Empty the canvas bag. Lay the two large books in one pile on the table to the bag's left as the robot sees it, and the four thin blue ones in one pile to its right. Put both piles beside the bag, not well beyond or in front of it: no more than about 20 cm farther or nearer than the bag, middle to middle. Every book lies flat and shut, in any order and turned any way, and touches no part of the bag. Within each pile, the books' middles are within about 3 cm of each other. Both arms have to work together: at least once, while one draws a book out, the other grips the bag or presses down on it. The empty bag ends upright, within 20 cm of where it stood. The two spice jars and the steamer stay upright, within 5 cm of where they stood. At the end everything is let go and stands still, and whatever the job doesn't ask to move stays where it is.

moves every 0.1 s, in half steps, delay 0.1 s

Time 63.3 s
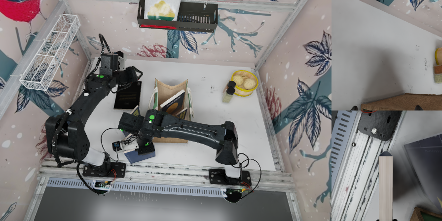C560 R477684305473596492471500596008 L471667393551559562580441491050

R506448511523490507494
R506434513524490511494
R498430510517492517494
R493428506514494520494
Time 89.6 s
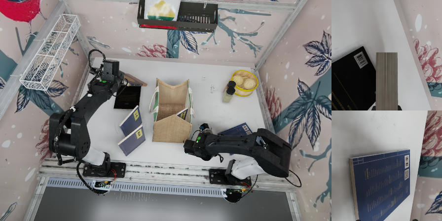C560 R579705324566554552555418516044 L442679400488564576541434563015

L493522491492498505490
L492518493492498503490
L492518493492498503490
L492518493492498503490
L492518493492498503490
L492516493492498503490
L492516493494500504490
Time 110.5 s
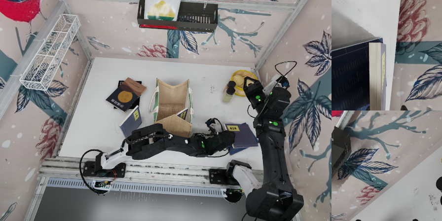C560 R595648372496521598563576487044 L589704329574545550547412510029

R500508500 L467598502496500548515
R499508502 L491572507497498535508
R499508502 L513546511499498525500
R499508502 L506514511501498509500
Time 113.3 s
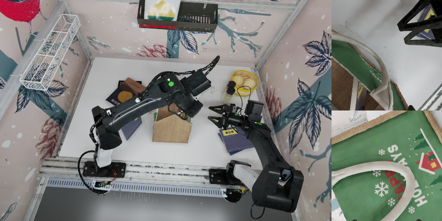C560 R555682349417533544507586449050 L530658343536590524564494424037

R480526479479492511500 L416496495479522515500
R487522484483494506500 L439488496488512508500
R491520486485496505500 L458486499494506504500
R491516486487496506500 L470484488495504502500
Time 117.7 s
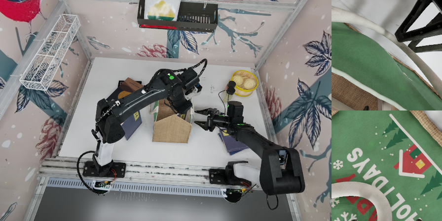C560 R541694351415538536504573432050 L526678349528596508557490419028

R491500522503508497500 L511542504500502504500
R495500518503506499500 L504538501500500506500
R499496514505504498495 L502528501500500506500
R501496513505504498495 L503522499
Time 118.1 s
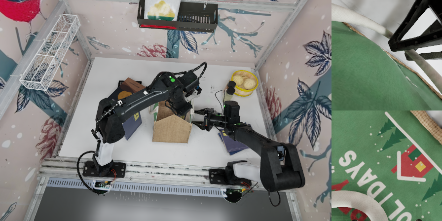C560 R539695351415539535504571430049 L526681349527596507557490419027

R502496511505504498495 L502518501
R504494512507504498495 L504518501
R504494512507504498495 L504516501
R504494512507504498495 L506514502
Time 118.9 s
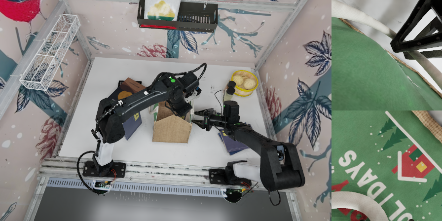C560 R538695351415538535504572430035 L526682349527596507557490419027

R503496508505502498495 L506514502
R503494508505502498495 L504514501
R503494510505502498495 L502512501
R503496508505502498495 L501510503
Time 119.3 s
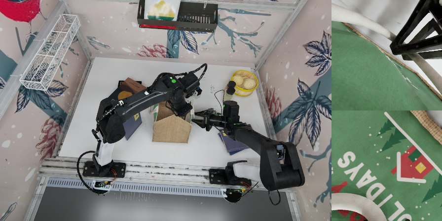C560 R538695351415538535504572430028 L526682349527596507557490418027

R503494510505502498495 L502510501
R503496508505502498495 L502510501
R503496508503502497495 L502510501
R504498506503502499495 L502510501
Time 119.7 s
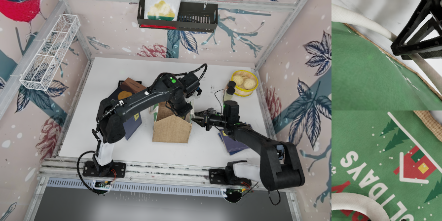C560 R538694352415538536504573431022 L526682349527596507557490418027

R504500506501502498495 L502510501
R505500504501502498495 L502508501
R503502503499502497495 L502506501
R503502503499502497495 L503504499
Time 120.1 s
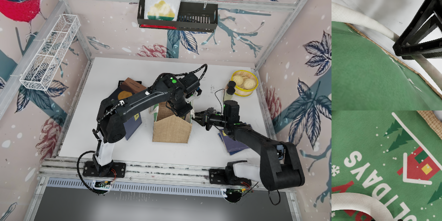C560 R538694352415537536503573432017 L526683350526596507557491419027

R503502503499502497495
R503502503501502498495
R503502503501502496508
R503502503
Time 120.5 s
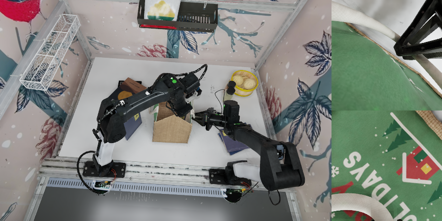C560 R538694352415537536503572431016 L526683350526596507557491419027

R503502503
R503502503
R503502503
R503502503
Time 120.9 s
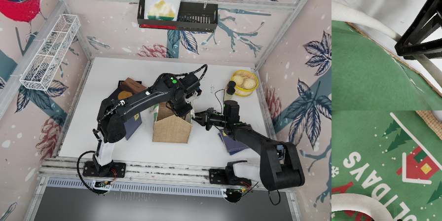C560 R538694352415537536503572431016 L526683350525596508557491419027

R503502503 L503498499501500498473
L504498500501500498473
L502496501501500498491
L501494498500500496493
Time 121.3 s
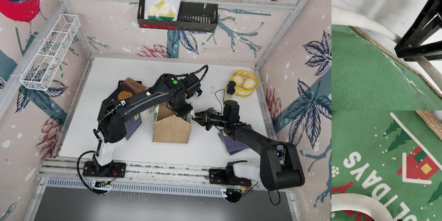C560 R538694352415538536503573431016 L527684350525596509557492418008

L500496500500500496493
L500496500499500497493
L498496499
L497496497
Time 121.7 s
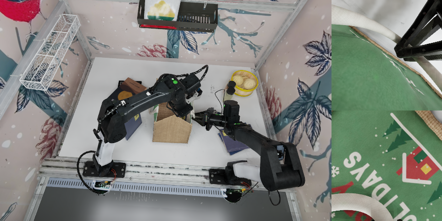C560 R538694352415538536503573431016 L527684350525596509557492418008

L492492499498496499493
L487488501496492499493
L482472508497486497493
L476456517498480495493
L469438524499472491493
L464422531501468487493
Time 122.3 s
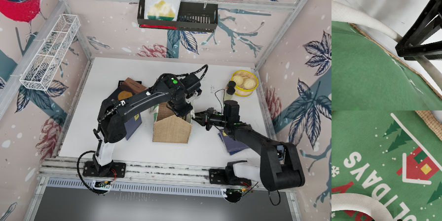C560 R538694352415538536504573432016 L526682350525596509561491421008

L460414536500464483493
L458404531499462480493
L459394527499460474493
L459384523499460470493
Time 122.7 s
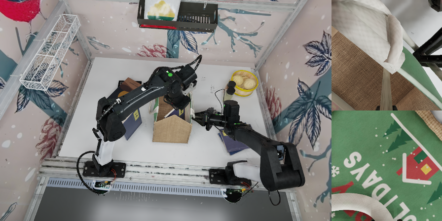C560 R538694352415538536504573432016 L523675357528595513573488433008

L457376522499460465493
L457374522499460463493
L457374522497460463493
L458374520498460461493
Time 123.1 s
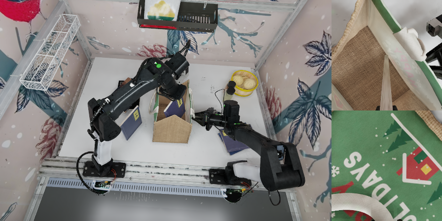C560 R538694352415538536504573432016 L519663362537591519583477449008

L456372519495460457493
L453372516496460455493
L449372510493458452493
L449374504491458451493
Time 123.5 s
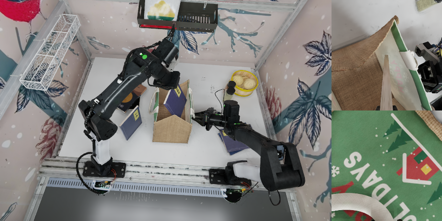C560 R538694352415538536504573432016 L514650367547584525586462467008

L454378497486458452493
L457382494483460450493
L461392489482464452493
L462404483479466453493
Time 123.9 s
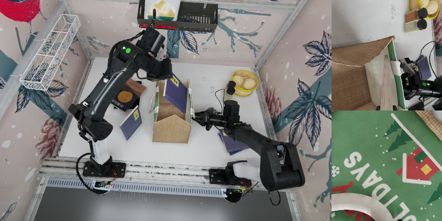C560 R538694352415538536504573432017 L509639370557577530582444489008

L466412483485472460493
L470416482490478464493
L475426488497484473493
L476434491505488481493
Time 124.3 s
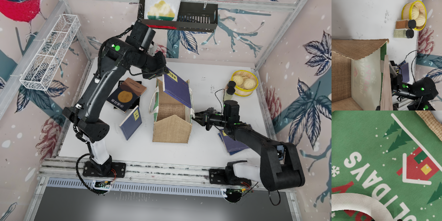C560 R538694352415538536504573432017 L506633370561573531575434506008

L478442489508494486493
L479452488507496488493
L481452488509498488493
L481454488509498488493
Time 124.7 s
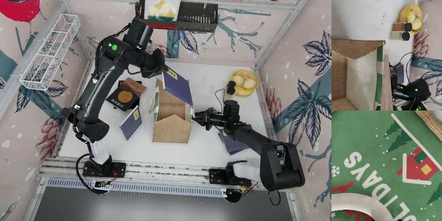C560 R538694352415538536504573432017 L505632370562572532574433507008

L481454488509498488493
L481454488509498488493
L483454489509498488493
L484454487509498488493
L484454487509498488493
L484454487509498488493
L484454487509498488493
L484454487509500488493
L485458488508500490493
L488466491507500492493
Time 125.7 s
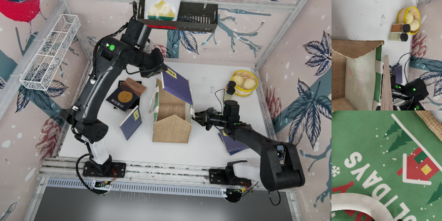C560 R539694352415538537504573432017 L504630369563571533573432508008

L490470494507500492493
L490470494507500492493
L490470494507500492493
L491470495507500492493
L491470495507500494493
L493474495505500493493
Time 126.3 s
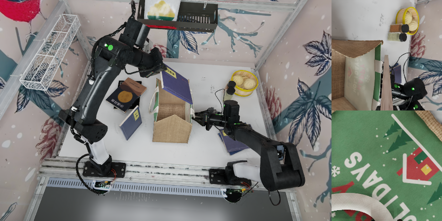C560 R539694352415538537504573432017 L504629369563570534572431507008

L495478496505500493493
L495482496504500495493
L495482496504500495493
L495482496504500495493
L495482496504500495493
L495482496504500495493
L495482496504500495493
L497484497
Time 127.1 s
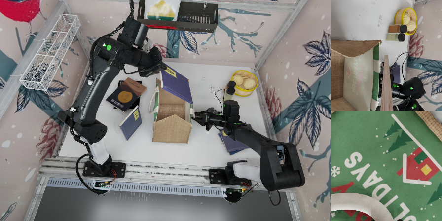C560 R539694352415538537504573432017 L503628369564569534571430507008

L498488499
L501494503
L502498505
L502498505
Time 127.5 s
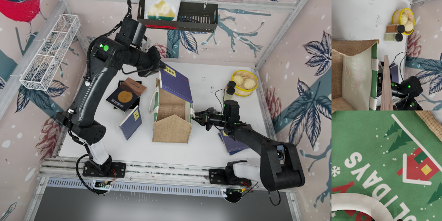C560 R539694352415538537504573432017 L503626368565568534571429506008

L502498505
L502498505
L502498505
L502498505
L503498503
L502498505
L503498503
R501500498499498502534 L503498503
R501500498499498502534 L502498505
R497496492499496504519 L503498503
R492490488498494506500 L503498503
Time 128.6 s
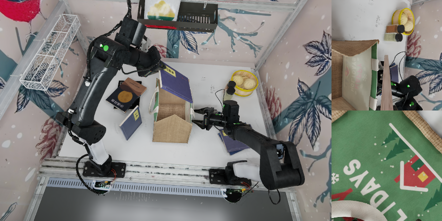C560 R539696353417541539504573432049 L503626368565568535571429506008

R489488483497490507500 L502498505
R489488479496488509500 L503498503
R492486471496486509500 L503498503
R494482466498482512500 L503498503
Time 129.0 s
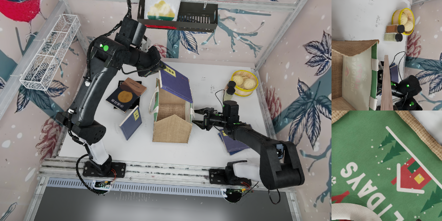C560 R540697353418542538506573432049 L503626368565568535571429506008

R506476457501480513500 L502498505
R515468455503480514500 L502498505
R523462451507482516500 L503498503
R524460449509480516500 L503498503
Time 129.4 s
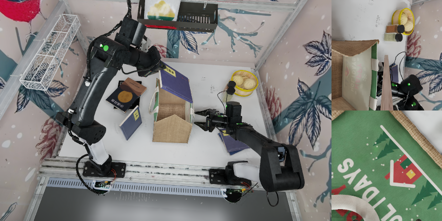C560 R544696350417542537507574433049 L503626368565568535571429506008

R525460452509482516500 L503498503
R524460454509482516500 L503498503
R529460468517490507500 L503498503
R536456484525496497500 L501498503
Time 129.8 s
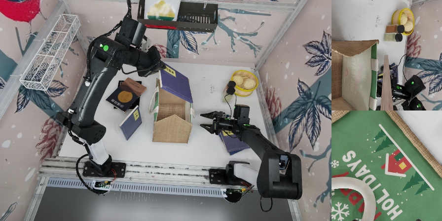C560 R551696346417541537508576435049 L503626368565568535570429506008

R547438501541504484500
R558428512552510471500
R566422517558516460500
R569422516560518457500
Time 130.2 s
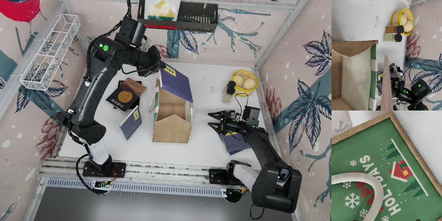C560 R561690348428544553517586452049 L503626368565567535570429506008

R570424514557520453500 L502500505
R570424512554520450500 L503498508501498498493
R571422510551522445500 L508496512501496496493
R574416509550522442500 L515500517500492496493
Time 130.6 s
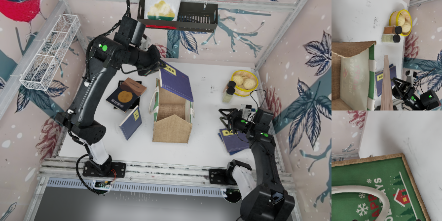C560 R574682350449545574537589472049 L503624368566566536569428505008

R575414506549524440500 L537500514499490491493
R576410504548526437500 L554504515496486488493
R577408500545528434500 L591518509496486488493
R578402498541528432500 L614532505494484489493
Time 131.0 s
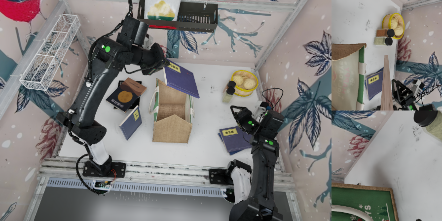C560 R587674351477541588561577480049 L510623368569562538564424508008

R583396496540532430500 L636550499498482493493
R583390491538532429500 L646566499501480496493
R585394486534536429500 L646580494507476498493
R584392481529538430500 L643582495511474500493
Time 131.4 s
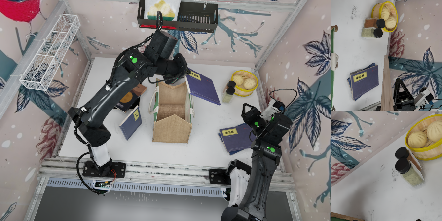C560 R601664349507532595580554476049 L534632362570561537562422510008

R584386477527540429500 L636586493516470498493
R586384473525542430500 L632584491519468495493
R582384470522542433500 L626592485521464491493
R577386468518542436500 L625592482522462487493
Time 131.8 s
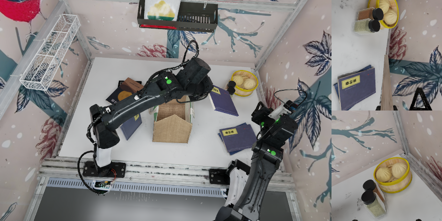C560 R616656346538521590586528458049 L556647354567559545562422510008

R566390468515536444500 L618598477519460479493
R558398471515532450500 L611600474516458474493
R547410478513526460500 L596606473511458466493
R534422483513520466500 L589608470507460460493
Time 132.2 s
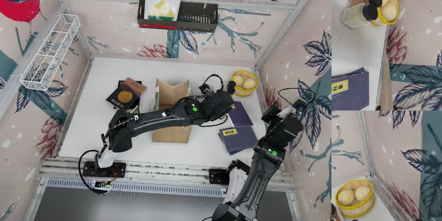C560 R627648341559510580580507441049 L576665345566551556554417512008

R519432490511510476500 L572608470503464460493
R507440492513504484500 L559606469499468459493
R496446499514496491500 L537594478499476470493
R489452502516492493500 L521584485501482481493
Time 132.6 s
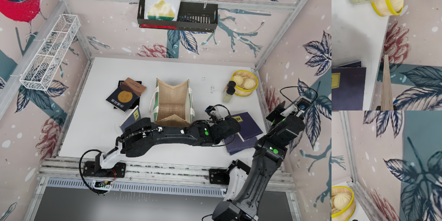C560 R631647340565508576576499435049 L587685337567542561540410519008

R486454503515490495500 L506566496502488490493
R483452504515490495500 L497554501503492497493
R483452504517490496500 L490550503503492503493
R483452504517490496500 L487550501503494508493
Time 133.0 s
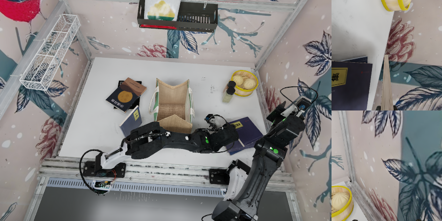C560 R631647340565508575576498435049 L589692336568540562535409520008

R483454504517490496500 L487546501503494510493
R483454504517490496500 L487542501503494510493
R483454504517490496500 L489536502503494508493
R483454504517490496500 L489534502503494508493
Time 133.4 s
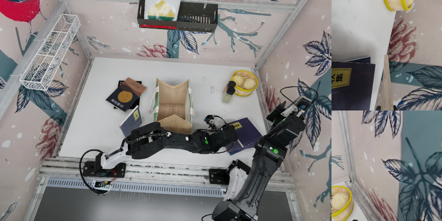C560 R631647340565508575576498435049 L589693336568540562536409520008

R483454504517490496500 L489534502503494508493
R483456504515490495500 L489534502503494508493
R486464503512492496500 L489534502503494508493
R490480503509494499500 L489536502503494510493
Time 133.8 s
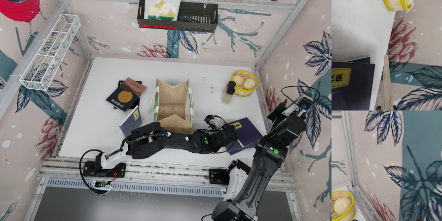C560 R630642340564502577577499436049 L589693336568540562536409520008

R493492502506496502500 L489536502503494510493
R495496502503496503500 L489536502503494510493
R495496502 L489536502503494510493
R495496502 L489536502503494510493
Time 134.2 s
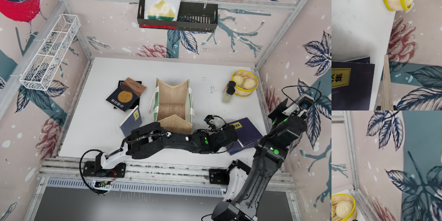C560 R630641340563502577577499437049 L589694336568540562536409520008

R496498500 L489532502503494508493
R496500500 L489522500504494506493
R496500500 L494510500
hold
